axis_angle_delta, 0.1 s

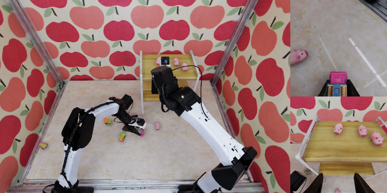R 393 -125 386, 89 -2 -45, -2 -100 1, 52. L 302 -18 59, -36 -65 -67, -87 49 -1, 28. Camera -110 -40 890, 63 -1 -78, -2 -100 0

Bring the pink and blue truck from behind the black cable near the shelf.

right position: 0.0 0.0 0.0; gripper: 5.3
left position: -0.9 -0.7 -0.2; rotation: -0.62 0.75 -0.23 4.0; gripper: 2.3
